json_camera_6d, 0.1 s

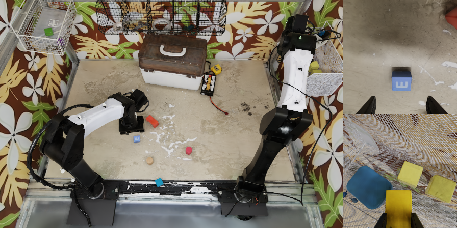R 500 -198 800, 68 8 72, 40 79 -47, 28. L -168 83 943, 1 50 87, 99 -11 5, 54. Camera 925, -2 -48 -87
{"right": {"position": [0.500, -0.198, 0.800], "rotation": [0.608, -0.610, -0.508, 0.402, 0.788, -0.466], "gripper": 0.028}, "left": {"position": [-0.168, 0.083, 0.943], "rotation": [-0.120, -0.860, 0.496, 0.993, -0.111, 0.048], "gripper": 0.054}}

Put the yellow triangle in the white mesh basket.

{"right": {"position": [0.500, -0.197, 0.800], "rotation": [0.612, -0.609, -0.504, 0.402, 0.789, -0.465], "gripper": 0.043}, "left": {"position": [-0.167, 0.085, 0.949], "rotation": [-0.120, -0.862, 0.492, 0.993, -0.111, 0.046], "gripper": 0.054}}
